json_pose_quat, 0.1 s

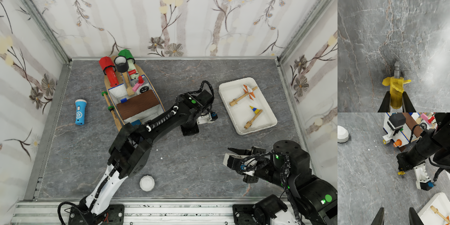R 168 -162 221, 50 62 -61, 86 -25 45, 32. L 339 -46 36, 7 -6 -100, -98 -18 -6, 17. Camera 2 36 858, 45 0 -89, 0 -100 0
{"right": {"position": [0.168, -0.162, 0.221], "rotation": [0.064, -0.656, -0.610, -0.439], "gripper": 0.032}, "left": {"position": [0.339, -0.046, 0.036], "rotation": [0.001, 0.767, -0.640, 0.049], "gripper": 0.017}}

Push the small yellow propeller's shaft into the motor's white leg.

{"right": {"rotation": [0.063, -0.657, -0.610, -0.439], "gripper": 0.033}, "left": {"position": [0.325, -0.029, 0.078], "rotation": [0.007, 0.785, -0.617, 0.062], "gripper": 0.000}}
